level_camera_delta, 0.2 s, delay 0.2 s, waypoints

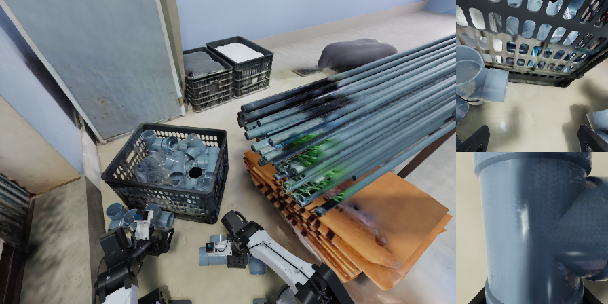R -11 823 215, -28 96 -1, -2 1 100, 67. L -264 704 266, 26 60 75, 96 -23 -15, 83. Camera 888, -2 73 68, 100 3 0

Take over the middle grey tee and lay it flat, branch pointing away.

R502530514507504499487 L435512529513460526501
